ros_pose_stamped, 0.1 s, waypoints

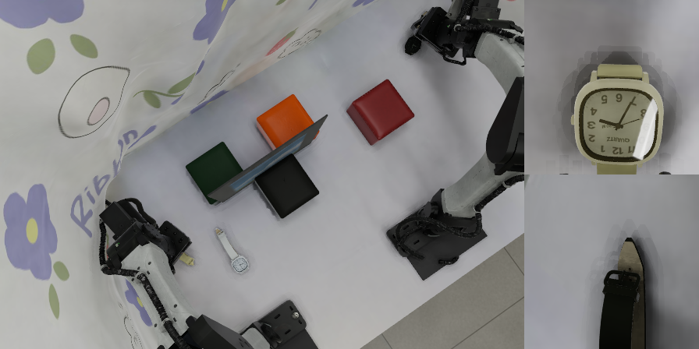R 369 -469 32, 50 -6 -87, -78 -48 -41, 44. L 268 286 29, -11 1 -99, 31 -95 -5, 45. Camera 210 83 977, 9 -6 -99, -56 -83 0
right_pose: {position: {x: 0.3691, y: -0.4694, z: 0.0317}, orientation: {x: -0.826, y: 0.501, z: -0.235, w: 0.107}}
right_gripper: {position: 0.0436}
left_pose: {position: {x: 0.2679, y: 0.2862, z: 0.0287}, orientation: {x: -0.986, y: -0.160, z: 0.054, w: 0.015}}
left_gripper: {position: 0.0450}

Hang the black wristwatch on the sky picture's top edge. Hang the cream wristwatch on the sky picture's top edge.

right_pose: {position: {x: 0.3710, y: -0.4706, z: 0.0323}, orientation: {x: -0.827, y: 0.497, z: -0.239, w: 0.108}}
right_gripper: {position: 0.0444}
left_pose: {position: {x: 0.2692, y: 0.2850, z: 0.0286}, orientation: {x: -0.985, y: -0.163, z: 0.054, w: 0.016}}
left_gripper: {position: 0.0445}
